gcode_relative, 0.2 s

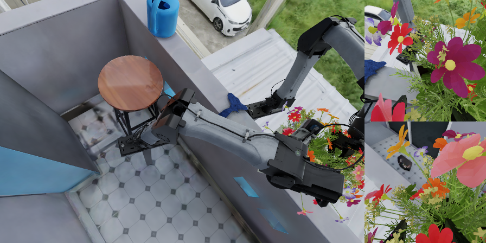R -301 -202 310, -65 45 -62, 49 87 12, 51. L -192 -81 295, 34 -73 -59, -85 -51 14, 53. Camera -194 317 777, 28 -23 -93, -31 -94 14

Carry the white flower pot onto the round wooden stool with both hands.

T1 G91 G1 X0.0 Y1.0 Z-3.7 A0.3 B-0.2 C-0.2 S50.5
T2 G91 G1 X-2.1 Y-3.8 Z-1.7 A0.1 B0.2 C0.9 S51.9
